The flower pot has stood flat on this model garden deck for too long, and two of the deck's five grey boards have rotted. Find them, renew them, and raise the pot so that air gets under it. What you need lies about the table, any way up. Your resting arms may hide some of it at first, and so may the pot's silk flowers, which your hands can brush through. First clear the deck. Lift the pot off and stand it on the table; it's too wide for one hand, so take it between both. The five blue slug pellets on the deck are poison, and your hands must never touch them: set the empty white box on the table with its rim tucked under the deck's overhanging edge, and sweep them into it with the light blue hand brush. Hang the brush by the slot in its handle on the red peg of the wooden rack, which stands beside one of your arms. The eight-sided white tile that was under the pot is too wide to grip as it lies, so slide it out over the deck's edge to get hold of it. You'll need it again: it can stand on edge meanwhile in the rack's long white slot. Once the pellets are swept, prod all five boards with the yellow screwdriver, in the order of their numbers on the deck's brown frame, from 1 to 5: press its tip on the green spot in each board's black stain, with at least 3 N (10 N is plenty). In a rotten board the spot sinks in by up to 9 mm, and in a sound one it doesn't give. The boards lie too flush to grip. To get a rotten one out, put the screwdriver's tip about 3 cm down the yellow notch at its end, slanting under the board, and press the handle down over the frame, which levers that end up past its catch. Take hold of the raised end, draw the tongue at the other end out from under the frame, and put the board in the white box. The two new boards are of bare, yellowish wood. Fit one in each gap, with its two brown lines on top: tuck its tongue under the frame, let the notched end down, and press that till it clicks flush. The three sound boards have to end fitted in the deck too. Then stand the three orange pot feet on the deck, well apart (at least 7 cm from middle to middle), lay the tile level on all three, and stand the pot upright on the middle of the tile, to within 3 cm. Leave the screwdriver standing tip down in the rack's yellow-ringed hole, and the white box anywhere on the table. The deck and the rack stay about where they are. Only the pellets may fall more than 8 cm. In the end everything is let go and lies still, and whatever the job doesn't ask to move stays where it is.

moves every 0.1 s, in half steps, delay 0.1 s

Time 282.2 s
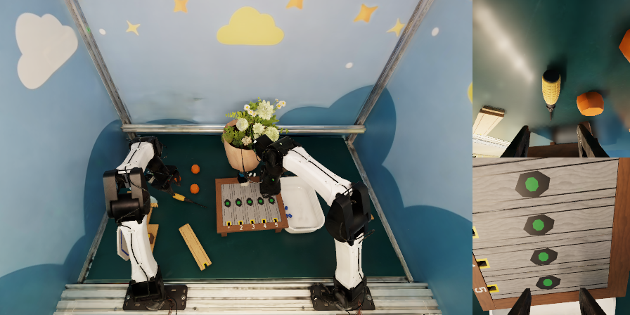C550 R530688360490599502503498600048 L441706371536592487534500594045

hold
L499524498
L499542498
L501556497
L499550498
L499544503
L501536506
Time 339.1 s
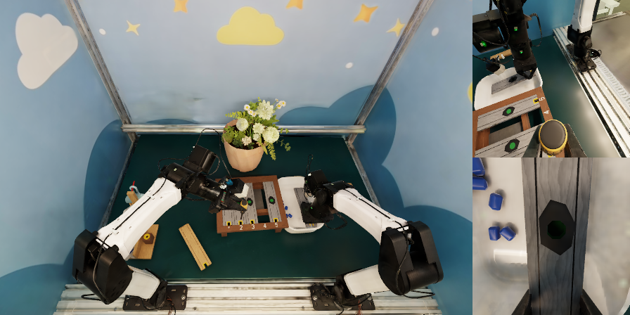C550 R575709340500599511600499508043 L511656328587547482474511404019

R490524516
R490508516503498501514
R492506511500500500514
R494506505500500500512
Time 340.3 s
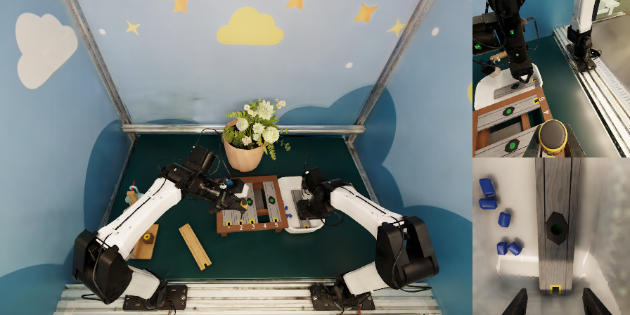C550 R573706345499599515600500508055 L511656328587547482474511404019

R510416480493500499500
R495420469496500502500
R481424458500502504500
R480442457
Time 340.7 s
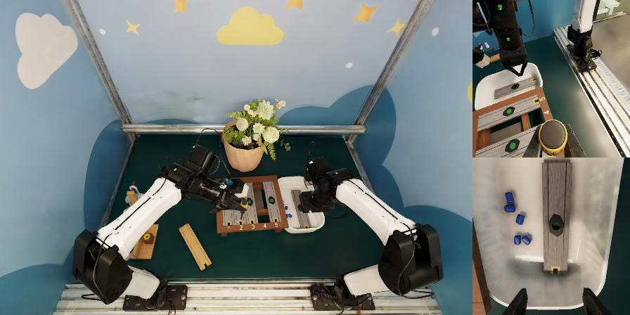C550 R572694345499599516600500508055 L511656328587547482474512404019

R463452453506504508500 L498510501
R451464452508508512500 L499518503
R435468446511508515500 L499526503
R458482458507510510500 L497528499
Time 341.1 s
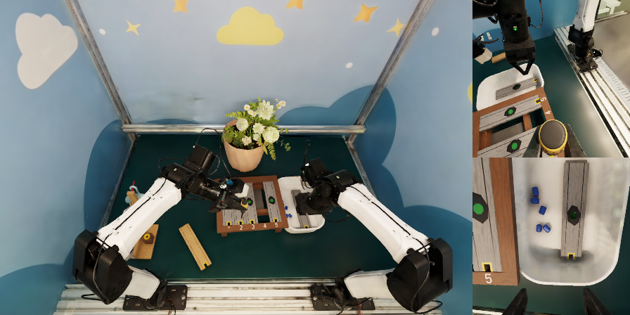C550 R565687340495598520600503509055 L511656329587546483474513404019

R458488458507512510506 L497530499
R455488459510514511506 L498532501
R447484457513512514500 L498534501
R460480470514512511500 L496530502
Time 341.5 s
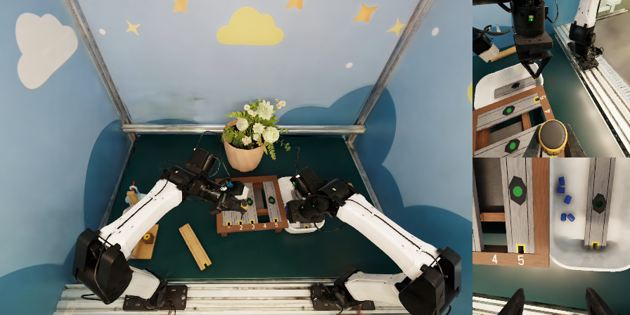C550 R555684333489597523599509509061 L511659329587547482474513404019

R470482483514516511500 L496522502
R475486489512516507500 L498516501
R475488489514514507500 L498516501
R481488491514512507500 L497516499
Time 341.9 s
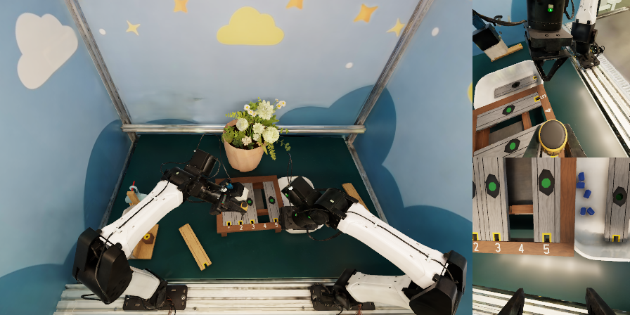C550 R547682327484595528599515507061 L511661329587546483474514404019

R487488495514512507500 L497514499
R493488499511510506500 L498508501
R496490500511508504500 L498506501
R496492500511508504500 L500504500
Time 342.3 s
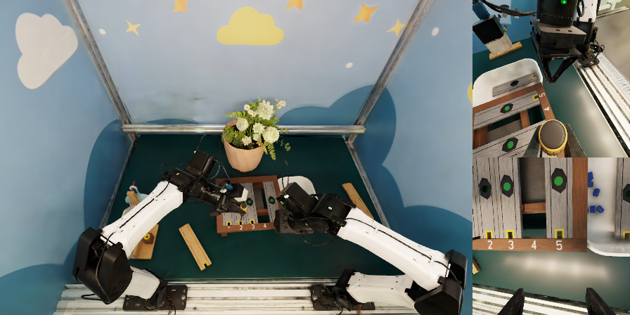C550 R542680324482593532598518505061 L511662329587547483474513404019

R493492499511506504500 L500504500
R493490499511506504500
R499492503508506503500
R505494506507506501500
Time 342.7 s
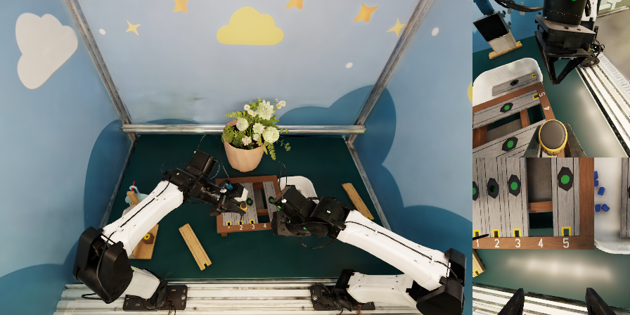C550 R540680323480592533598519505061 L511663329587547482474512404019

R508494507507506501500
R508494507507504501500
R508494507507504501500
R508494507507502501500
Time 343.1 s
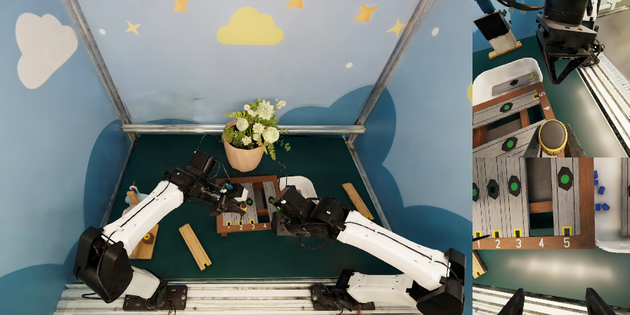C550 R540679323481592534598520503061 L511663329587547482474512404019

R507496506506502499500
R504498505
R502500504
hold
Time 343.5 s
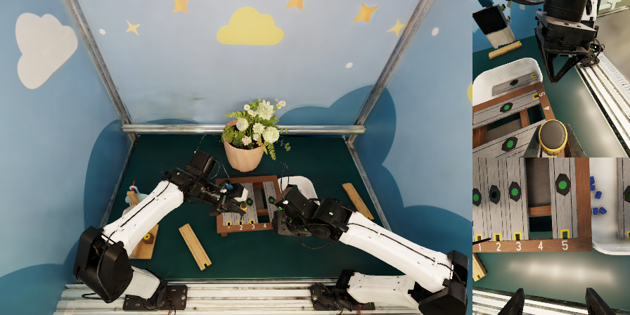C550 R540679324481591537598520503061 L511663329587547482474512404019

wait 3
L500510500
L500516500
L501522502499500498490
L502520504
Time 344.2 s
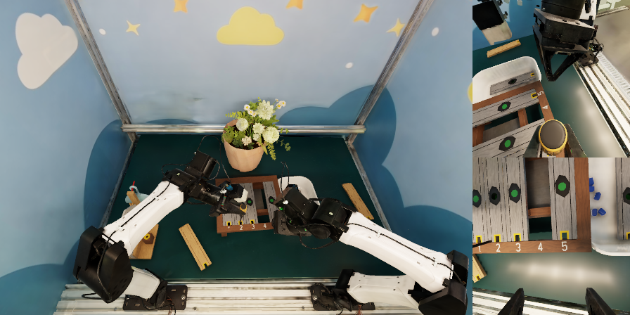C550 R540679324481591537598520503061 L510664329586547482474511404019

L503514507
L503512507
L503512507
L503518507
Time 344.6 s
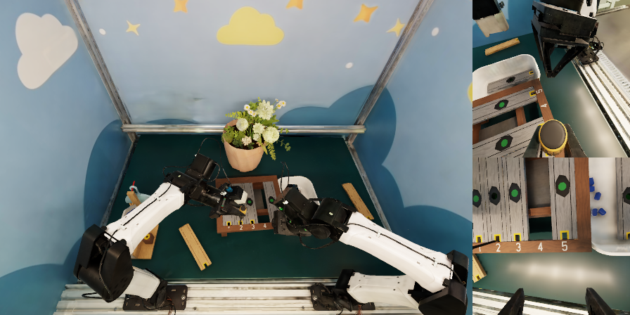C550 R540679324481591537598520503061 L510667329586547482474510404019

L503516505
L503510505
L503502505
L502502504
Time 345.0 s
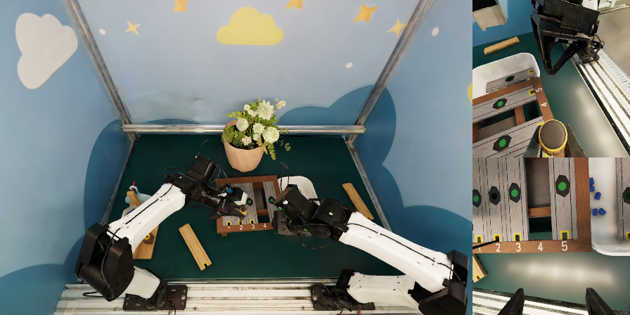C550 R540679324481591537598519503061 L510669329586547481474510404019

L502502504
L502502504
hold
hold
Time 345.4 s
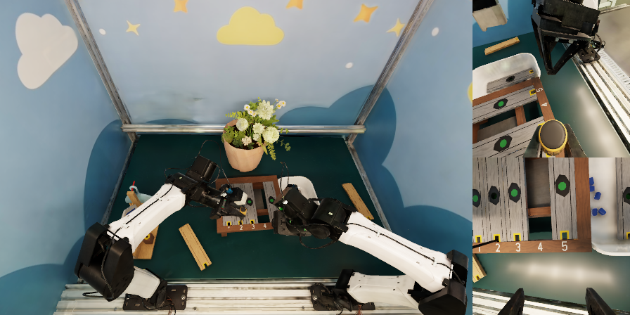C550 R540679324481591537598519503061 L510669329587547482474511404019

hold
hold
hold
hold
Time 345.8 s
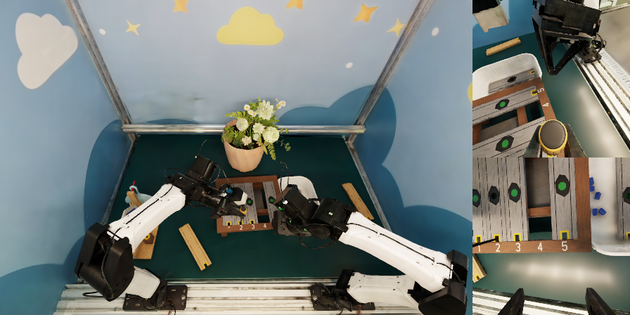C550 R540679324481591537598519503061 L511669330587546482474512404019

L500504500
L500510500
L501516488512500501490
L502520475525502502490
L504518465539502504490
L506508462550500503490
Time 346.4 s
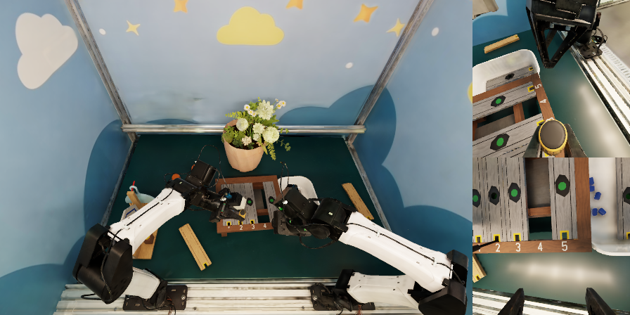C550 R540679324481591537598519503061 L510673328587548484474516405019

L506512462551500505490
L506518466548500504490
L507522468547500507490
L507526468550500508490
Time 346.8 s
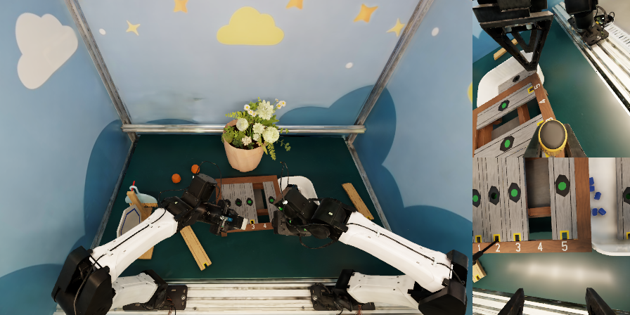C550 R540679324481591537598519503061 L511676321586551496472540413019

L505526469551500509490
L504528470551498509490
L503532472551498509490
L502534475552500511490
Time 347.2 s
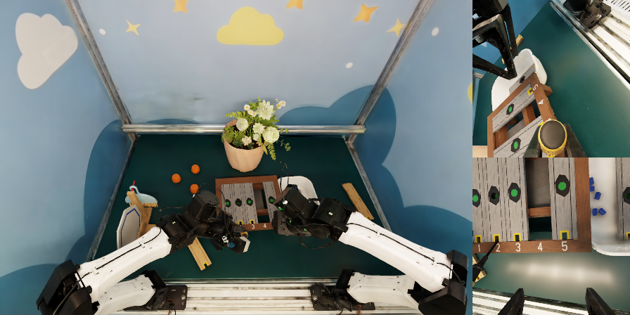C550 R540679324481591537598519503061 L511679316584553506468559425019

L501536478550500512490
L500536480549500515490
L500538485548502517490
L499540487547502520490
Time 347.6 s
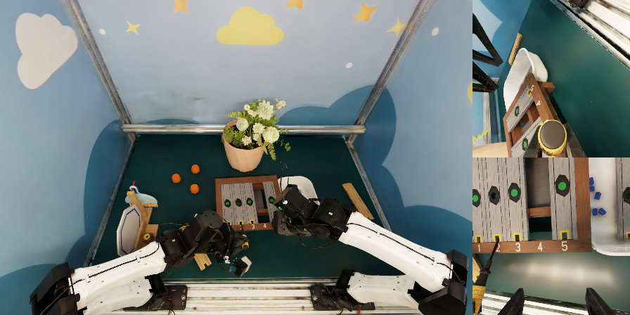C550 R540679324481591537598519503061 L512685310582554520462576447019

L496538491543504526490
L495538494542504529490
L494534496535506537490
L491532500531506543490
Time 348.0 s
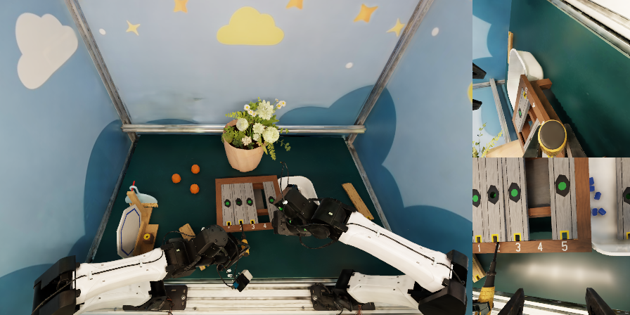C550 R540679324481591537598519503061 L513690307576558528451580466019

L490528502525506550490
L490526502525506553490
R475506514496498495500 L487524501521506550490
R449510528489496490500 L486524502522506547490
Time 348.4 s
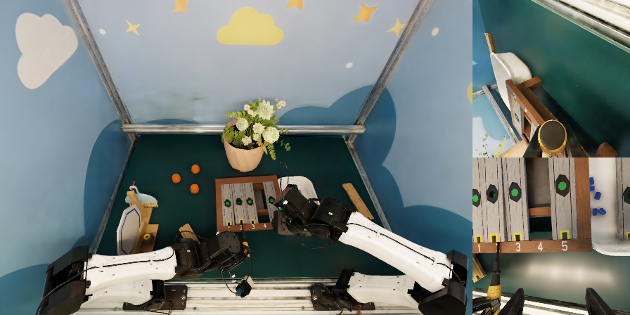C550 R540679324481591537598519503061 L513695307564570533433571479019

R436508534488496488500 L485520500519504540490
R429502537489496490500 L486514502514502529490
R432500534487494491500 L486506502507500519490
R437498531487494491500 L486502502503498512490
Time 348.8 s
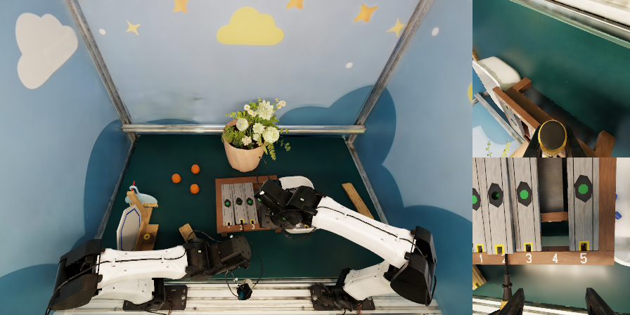C550 R530682330488595530599512503061 L513697306553576536422561487019

R437504531485494487500 L487502501502496510490
R439506531484494485500 L488502503502496508490
R446506525484494485500 L488500503502496508490
R452510520484492485500 L490500502501496506490
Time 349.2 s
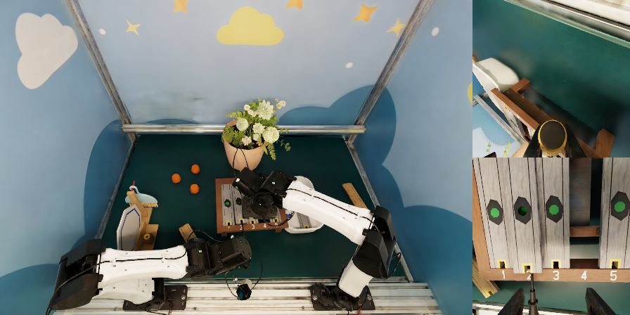C550 R519683336491597524600508504061 L513697306552577536421560488019

R466510512486492484500 L492500502502496504490
R474506510487494486500 L495500503
R480506505487494486500
R488504503490496487500
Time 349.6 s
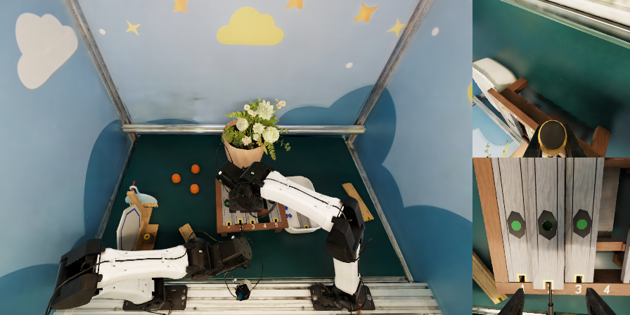C550 R509685341495598518600504506061 L512698306550578537419557487019

R498510496491496491500
R508516489494496492500
R509518487495496494500
R509522487495496494500
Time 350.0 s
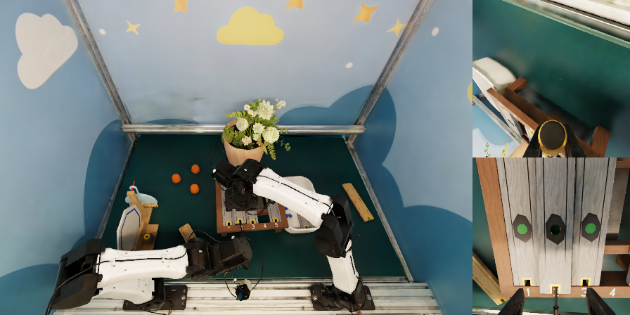C550 R506686342498599515600501507061 L512698306550578537419557487019

R504522489497498495500
R501520493
R501514497
R502508499
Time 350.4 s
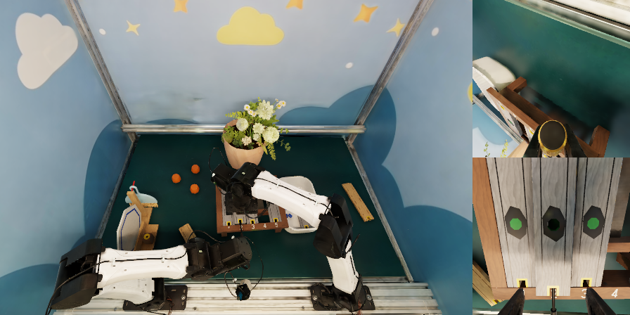C550 R507690340500599513600499508061 L512698306550578537419557487019

R503504501
R504504500
R504504500
R506504499
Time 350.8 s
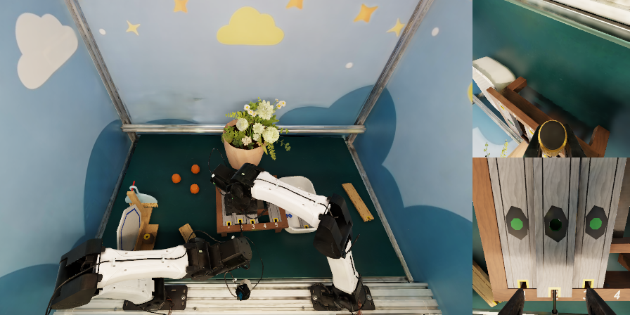C550 R507690340500599514600499508061 L512698306550578537419557487019

R504502500
R504502500
R504500500
hold
hold
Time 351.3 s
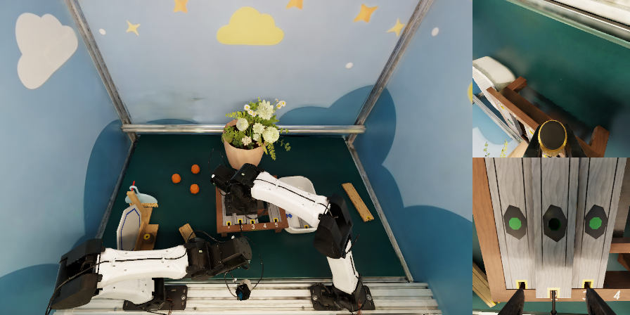C550 R507691340500599513600499508061 L512698306550578537419558486019

hold
hold
R501516497498500501500
R502528495
R500526496
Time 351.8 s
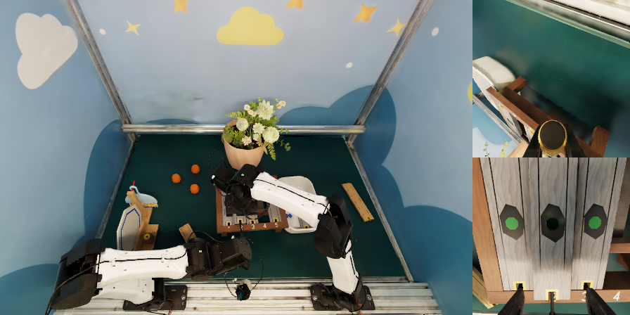C550 R508693340502599513600497508061 L511698306550578537419557486019

R493518499501500506500
R487512501502498510500
R488508499502498508500
R487504501502500508500
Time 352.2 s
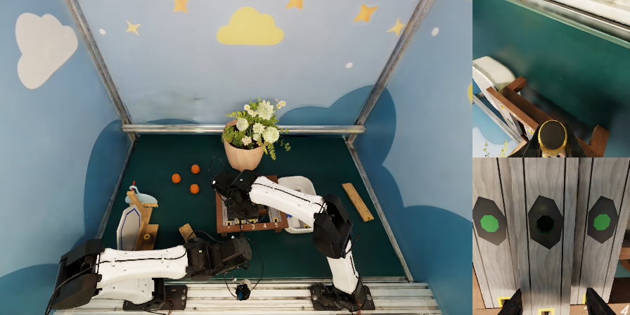C550 R509699339504599511600495508061 L511698306550578537419558486019

R486498502502500510500
R487502501502500510500
R489500501502500508500
R488500499501498506500
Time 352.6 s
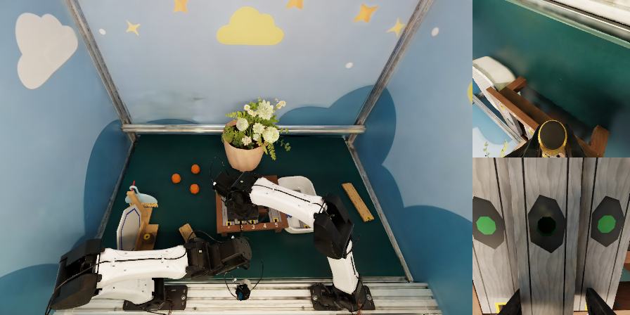C550 R509699339502599512600497508061 L511698306550578537419558486019

R488500499
R488500499
R488500499501500506460
R490500498501500506460
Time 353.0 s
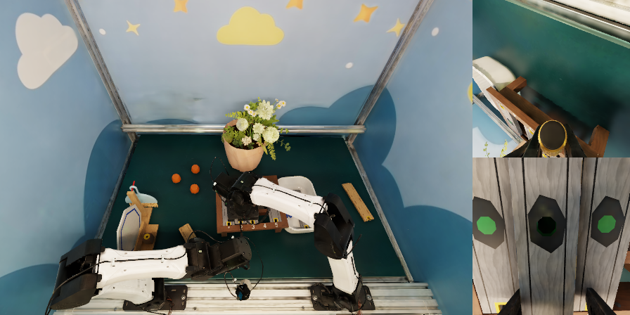C550 R509699339502599512600497508061 L511698306550578537419558486019

R497500499499500503460
R499498498498500501460
R501498497498500501460
R500492500496500500490
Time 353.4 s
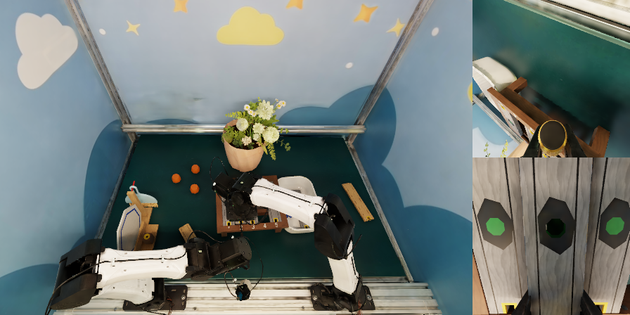C550 R507700339500599513600499508043 L512698306550578537419558487019

R500486500491500500490
R500486500491500500490
R498488501494498501490
R497494504
R497496504
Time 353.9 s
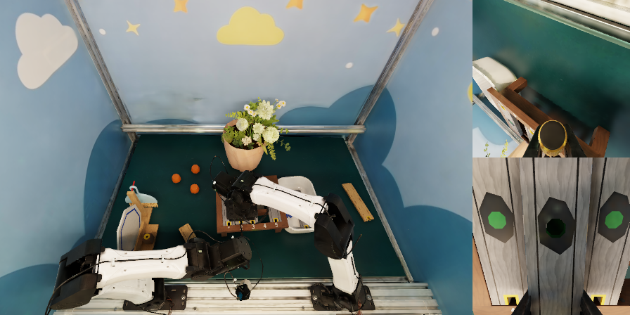C550 R507698338500599510600500508043 L512698306550578537419558487019

R497496504
R497496504
R497496504
R495498504
R495498504
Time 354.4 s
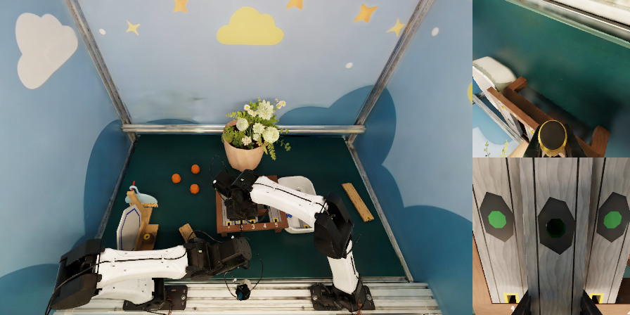C550 R508698338500600509600499509043 L512698306550578537419558487019

R495500504
R495500504
R495500504
R497500504
R497500504
R496500502
hold
L503494474498498490490
L506486451496498478490
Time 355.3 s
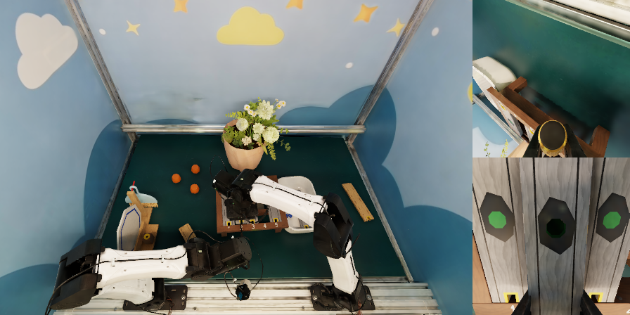C550 R508698338500600508600499509043 L512698306550578537419558487019

L507474435491494467490
L512464435488490459490
R500500491 L514444458482486456490
R501498478 L513426481476482454490
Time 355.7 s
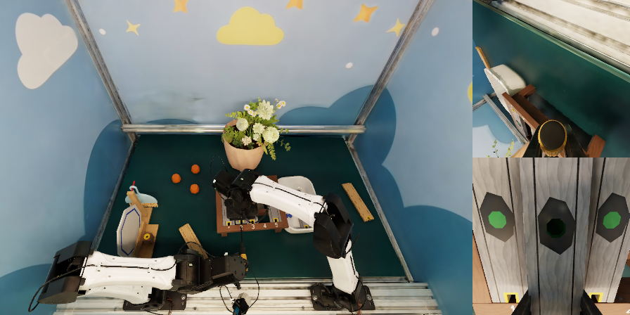C550 R508698338500600508600499509043 L511695297558573535425566488019

R504494471 L511416495474482455490
R504490467 L512420497473484457490
R505484463 L513432494477488464490
R504482465 L514450493482492475490
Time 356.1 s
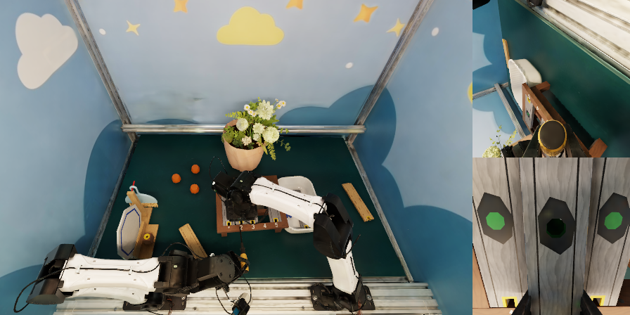C550 R507699338501599511600498508043 L511685295571562534443578476019

R505470469 L514462493487496482490
R505460473 L515468495489498485490
R503454474 L515468495491500486490
R504450476499500503490 L514468498494500487490
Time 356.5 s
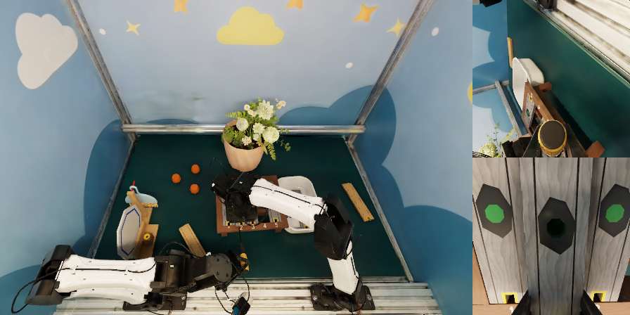C550 R507698336501599510600498508043 L511683294572561533446579471019

R503448479 L514468498494500487490
R504450480 L513470499495500489490
R505450482 L510476498496500491490
R509454482504502503490 L506488499499500494490
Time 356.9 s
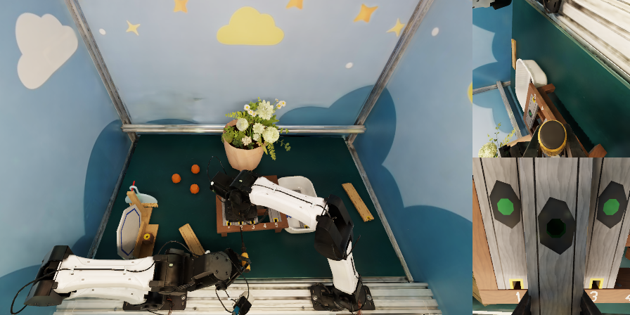C550 R506695336501600510600499509043 L512681294574559531449581469019

R514460482 L504496498
R514466482
R515468484
R516470486
